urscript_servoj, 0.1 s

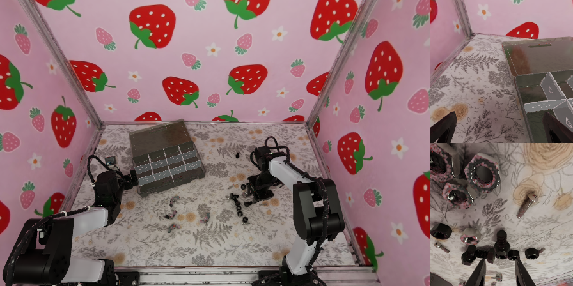R joints 11 102 68 -59 -15 77, 286 -209 53, -10 25 -96, -92 -38 -1, 34. L joints -1 83 24 35 -13 -4, 383 332 106, 90 20 -39, 21 -98 -2, 95. Camera -106 -53 892, 63 -1 -78, -1 -100 0
servoj([0.1889, 1.7847, 1.1814, -1.0228, -0.2666, 1.3488]) # right
rq_move(163) # right
servoj([-0.0258, 1.4550, 0.4205, 0.6123, -0.2279, -0.0649]) # left
rq_move(0) # left

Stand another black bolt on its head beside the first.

servoj([0.1919, 1.8093, 1.1880, -1.0237, -0.2560, 1.3460]) # right
rq_move(160) # right
